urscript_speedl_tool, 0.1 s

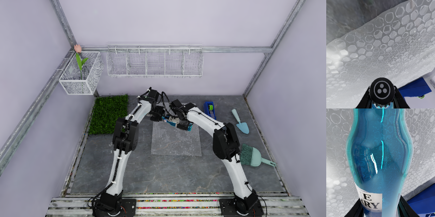R 144 856 558, 15 94 30, 32 -33 89, 50. L 9 853 607, 47 87 15, 33 -33 88, 28. Camera 901, 1 78 63, 100 -1 0

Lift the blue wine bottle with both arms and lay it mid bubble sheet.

speedl(in_tool([-0.003, 0.006, 0.000, -0.01, -0.01, 0.03]), a=5) # right
rq_move(227) # right
speedl(in_tool([0.000, 0.004, -0.002, 0.00, 0.00, 0.00]), a=5) # left
rq_move(255) # left
